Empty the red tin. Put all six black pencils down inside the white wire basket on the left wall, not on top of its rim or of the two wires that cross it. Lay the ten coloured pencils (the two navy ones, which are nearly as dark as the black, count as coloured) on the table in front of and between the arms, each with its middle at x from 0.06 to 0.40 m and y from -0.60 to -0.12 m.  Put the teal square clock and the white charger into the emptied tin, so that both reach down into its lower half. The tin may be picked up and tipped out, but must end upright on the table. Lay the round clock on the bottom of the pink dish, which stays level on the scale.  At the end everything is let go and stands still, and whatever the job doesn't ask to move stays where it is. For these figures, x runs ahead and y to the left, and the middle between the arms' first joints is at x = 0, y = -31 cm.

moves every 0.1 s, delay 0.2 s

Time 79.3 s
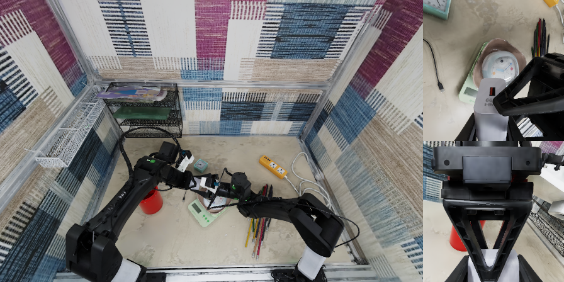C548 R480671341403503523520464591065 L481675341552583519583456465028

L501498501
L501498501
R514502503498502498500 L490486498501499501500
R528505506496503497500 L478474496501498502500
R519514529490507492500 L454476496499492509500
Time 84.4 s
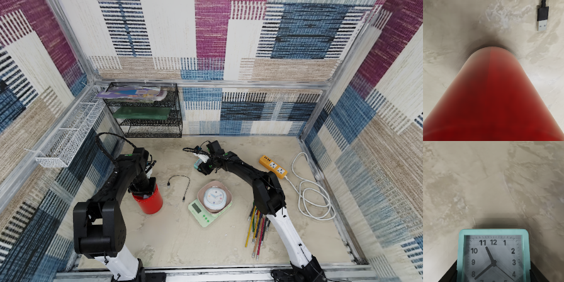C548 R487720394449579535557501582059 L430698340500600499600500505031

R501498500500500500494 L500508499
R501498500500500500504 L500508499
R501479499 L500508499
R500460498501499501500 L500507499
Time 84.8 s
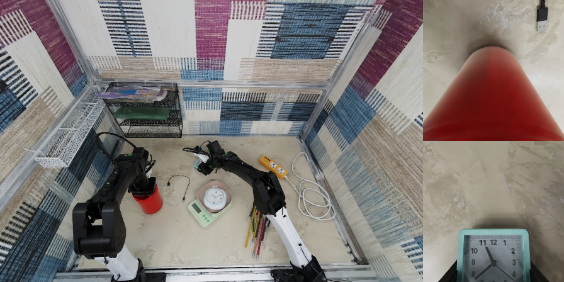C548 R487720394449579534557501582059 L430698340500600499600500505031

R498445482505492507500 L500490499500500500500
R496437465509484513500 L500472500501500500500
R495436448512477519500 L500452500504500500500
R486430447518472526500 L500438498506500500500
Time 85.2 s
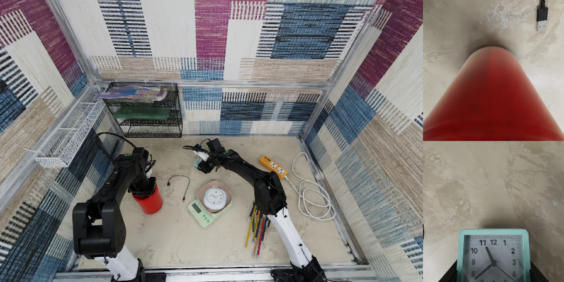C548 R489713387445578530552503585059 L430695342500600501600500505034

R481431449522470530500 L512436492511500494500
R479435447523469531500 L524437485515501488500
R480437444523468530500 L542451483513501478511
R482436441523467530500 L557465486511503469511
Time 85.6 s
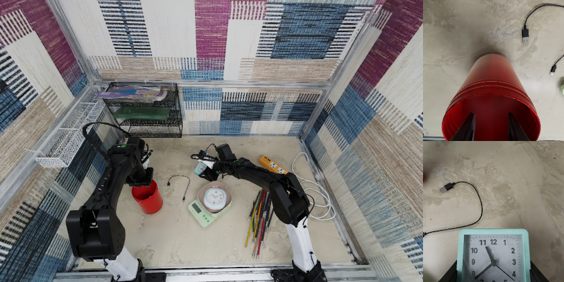C548 R488702372426562524533503594059 L431680343502599512600498504034

R484435442522468530500 L568477490508503463512
R487436442522469530500 L573483492507504460507
R490442447520473526500 L572482493507504460510
R493449451518476523500 L570478496509503460507
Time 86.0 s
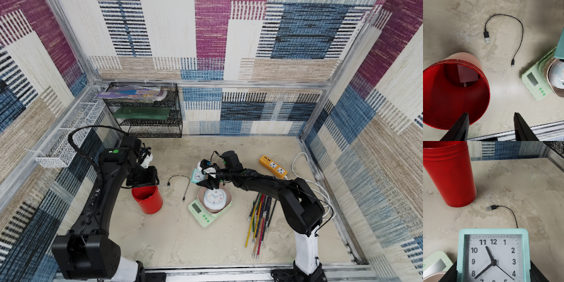C548 R484691356408539509507494600059 L446673339529594520595470501050

R496457461515481519500 L561476499509503464508
R498463468512484515500 L554475500509502468500
R501471478509489511500 L542476502508502474500
R502477484507493507500 L534478501507502479500
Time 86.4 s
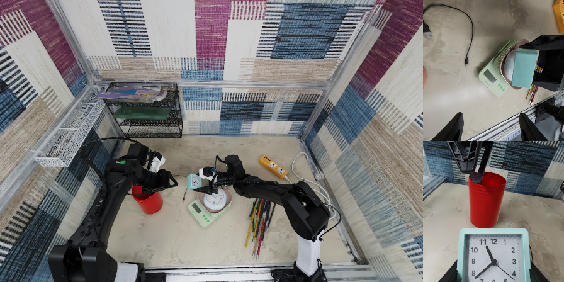C548 R481683346403522495491482598059 L463671338557579524582442497060

R503482487505495505500 L523481501506502485500
R504485488504497504500 L515483500505501489500
R504486489504497503500 L510486499504501492500
R504487489503497503500 L508487497503502494500
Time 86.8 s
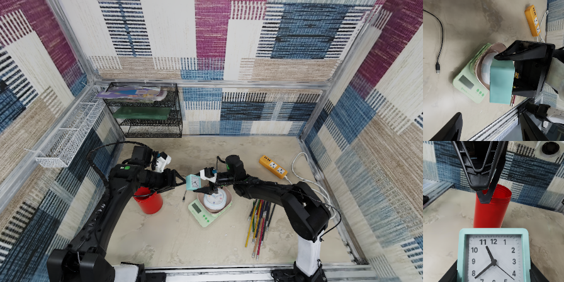C548 R480680345402518492488479597059 L470669339566570526573432496060

R502487492503497503500 L507488496503502494500
R501493495502498502500 L507489496503502495500
R501499498 L506491497503502496500
R501503500 L504494498502501497500
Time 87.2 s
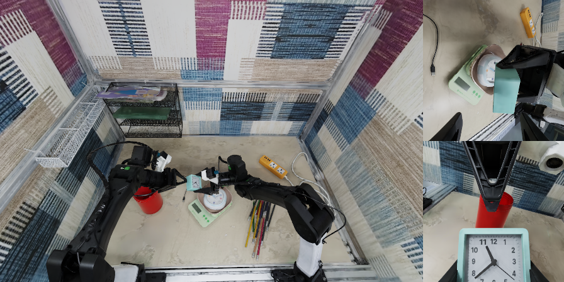C548 R481676342402515490486475596059 L471667339568568527571430494061

R500503500 L503498499
R500502501
R500502501
R500502501
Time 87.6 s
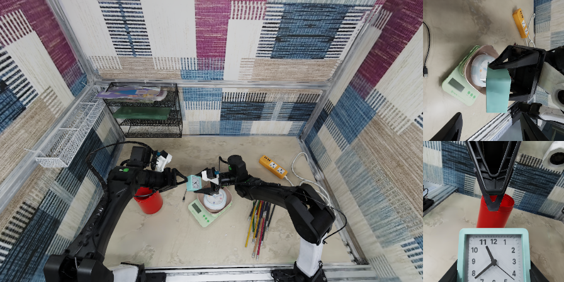C548 R481676342402515489486476596059 L472665338571565527569428493061

R500502501
R500502501
R500502501
R500502501
R500502501
R500502501
R500502501
R500502501
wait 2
L508506503
L517511505
L520514507
L517514511
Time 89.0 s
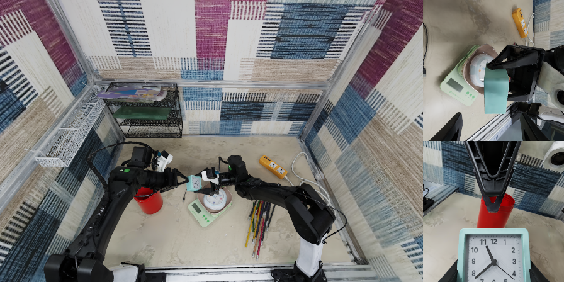C548 R481676342402516489486476596059 L475667338572565526569428492061

L511512514501497502500
L508512514501496502500
L505511512500497502500
L501510510499497502500
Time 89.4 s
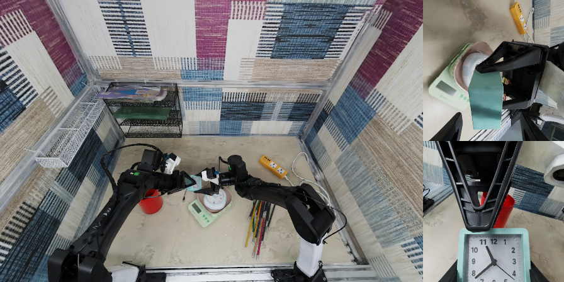C548 R481676342402516489486476596059 L480669338572564526568428490061

L498508509499497502494
L498507508499498502494
L498507507499498502488
L498507507499498502488
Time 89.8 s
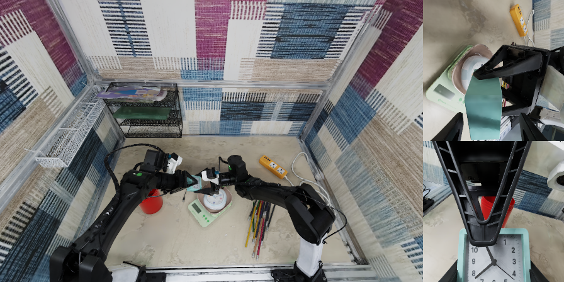C548 R481676342402516489486476596059 L481670339572564527568428491055

L498506506499499502488
L499503504500499501488
L499500502500500501488
L500498501501500500488
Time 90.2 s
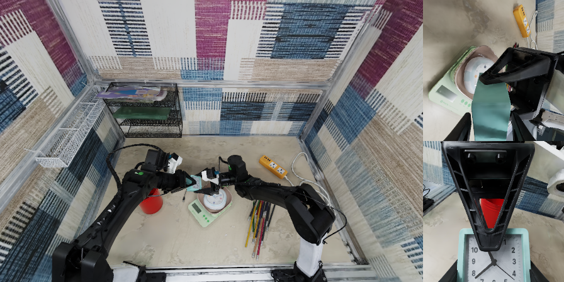C548 R481676342402516490486476596059 L481672340570566527570429493035

L500498501501500500488
L500498500501500500488
L500498500501500500494
L500498500501500500494
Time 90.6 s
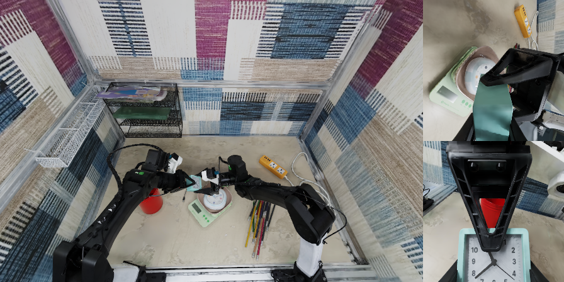C548 R481676342402516490486476596059 L481672340570566527570429493031

L500498500501500500494
L500498500501500500504
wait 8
R500500500500500500516
R500500500500500500516
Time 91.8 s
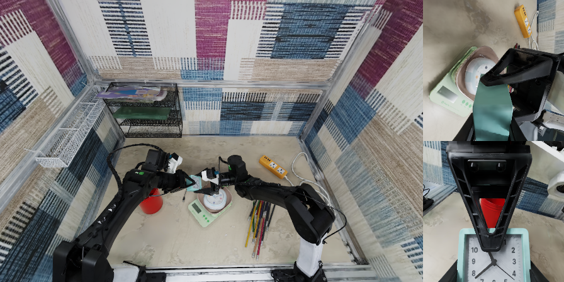C548 R481676342402516490486476596061 L481672341570566527570429493031

R500500500500500500510
L501498500
hold
hold
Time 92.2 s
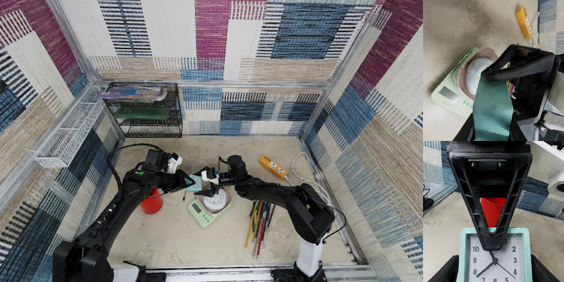C548 R481677342402516490486476596073 L481672341569566528571430493031

R518498501500501499500 L487490495499500501500
R537496502499502498500 L473481492499500503500
R559502495496507490500 L455481492498499512500
R573503487493511484500 L446487492496499521500
R575505478491513479500 L442500489493499528500
R575513476489515476500 L439512488489499533500
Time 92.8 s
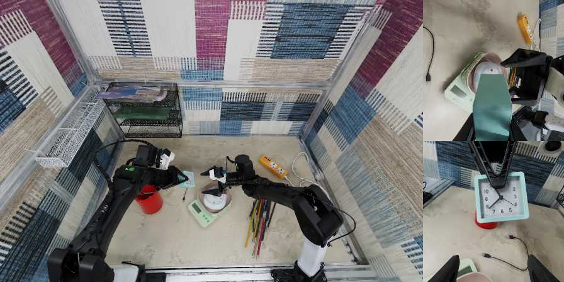C548 R496678344403523497493480598073 L470664343563570534576435493031

R576527475485516472505 L436522488485498535500
R579536473482518470505 L434522489485497536500
R580538471480518469505 L437519489486497535500
R580537468480518470500 L439515489487497533500
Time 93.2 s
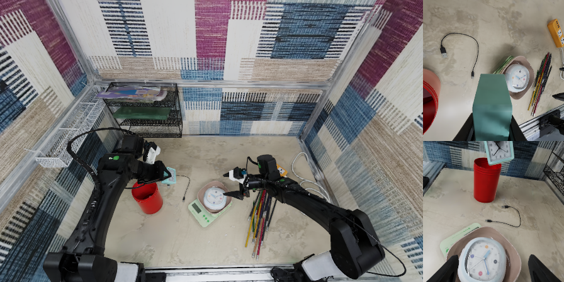C548 R519677341410543513507485599078 L452663343538586533592460499031

R580535466481517470500 L447513490488498528500
R580533465481517471500 L453513491488498525500
R575530465482516472500 L463512491489499519500
R570526466483514474500 L471511492490499516500
